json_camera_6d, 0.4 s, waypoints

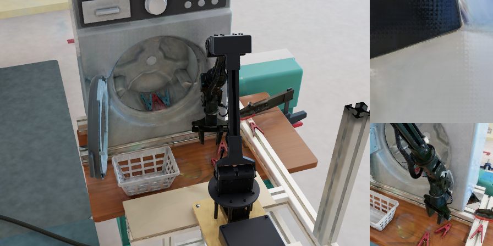R 66 43 1326, -1 77 64, 100 1 0, 31. Camera 915, 0 -77 -63
{"arm": {"position": [0.066, 0.043, 1.326], "rotation": [0.006, -0.643, 0.766, 1.000, 0.009, -0.001], "gripper": 0.031}}

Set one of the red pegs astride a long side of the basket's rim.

{"arm": {"position": [0.101, 0.034, 1.339], "rotation": [-0.012, -0.630, 0.777, 1.000, -0.004, 0.013], "gripper": 0.031}}
